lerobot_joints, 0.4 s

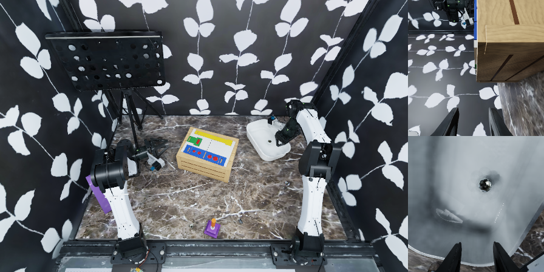R joints -5 137 132 -82 -3 -41, 476 -331 89, 5 6 -100, 59 -80 -2, 40. L joints 14 122 50 71 78 90, 431 244 124, 45 -90 0, -2 0 -100, 35. Camera -120 63 871, 63 0 -78, 1 -100 1
{"right_j1.pos": -5.0, "right_j2.pos": 136.9, "right_j3.pos": 132.4, "right_j4.pos": -81.8, "right_j5.pos": -3.4, "right_j6.pos": -41.3, "right_grip.pos": 43, "left_j1.pos": 13.6, "left_j2.pos": 121.9, "left_j3.pos": 50.2, "left_j4.pos": 71.4, "left_j5.pos": 77.9, "left_j6.pos": 90.1, "left_grip.pos": 38}

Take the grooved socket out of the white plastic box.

{"right_j1.pos": -3.2, "right_j2.pos": 132.0, "right_j3.pos": 120.8, "right_j4.pos": -65.8, "right_j5.pos": -3.9, "right_j6.pos": -20.9, "right_grip.pos": 44, "left_j1.pos": 13.6, "left_j2.pos": 121.9, "left_j3.pos": 50.2, "left_j4.pos": 71.4, "left_j5.pos": 77.9, "left_j6.pos": 90.1, "left_grip.pos": 37}
